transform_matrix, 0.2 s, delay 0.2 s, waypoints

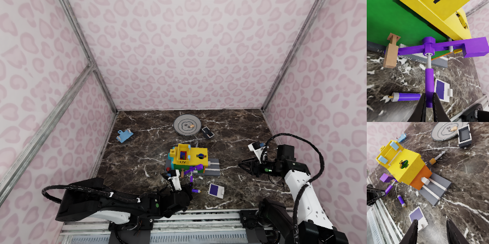R 206 -226 162, 44 72 -55, 57 -69 -45, 34. L 134 30 93, 68 -54 -50, -5 -71 70, 11. Camera -140 64 874, 66 -1 -75, -2 -100 0
right matrix: 0.701 0.565 0.435 0.206 0.111 -0.689 0.716 -0.226 0.705 -0.454 -0.546 0.162; gripper: 0.034
left matrix: 0.734 -0.054 0.677 0.134 0.448 -0.711 -0.542 0.030 0.511 0.701 -0.498 0.093; gripper: 0.011

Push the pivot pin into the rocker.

right matrix: 0.702 0.564 0.435 0.206 0.108 -0.688 0.717 -0.225 0.704 -0.456 -0.544 0.162
left matrix: 0.726 -0.049 0.685 0.146 0.453 -0.715 -0.532 0.028 0.516 0.697 -0.497 0.095; gripper: 0.000
